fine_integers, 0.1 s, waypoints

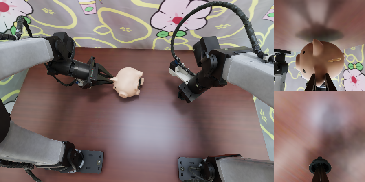R 256 -151 50, 3 20 -98, 63 -76 -14, 1. L 286 127 93, 5 -79 -61, 100 6 1, 19. Camera 52 -3 560, 38 5 -92, 7 -100 -3
25582,-15150,4982,-27905,-9864,-1357,78,28586,12668,9274,16175,17029,-7923,1853

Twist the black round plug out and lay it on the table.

25521,-16308,3712,-29190,-9841,-262,0,28760,12463,8996,16359,17099,-7589,0
